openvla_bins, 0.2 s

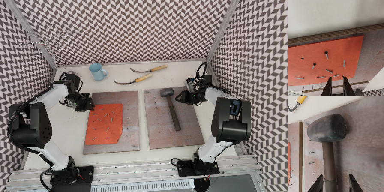R 208 20 899, -58 12 80, 81 19 55, 36. L -297 68 876, 35 44 83, 6 -89 45, 17. Camera 847, -1 -54 -84

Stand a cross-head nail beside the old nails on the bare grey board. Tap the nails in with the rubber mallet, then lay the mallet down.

128 128 128 128 128 128 97 129 127 130 125 127 126 42
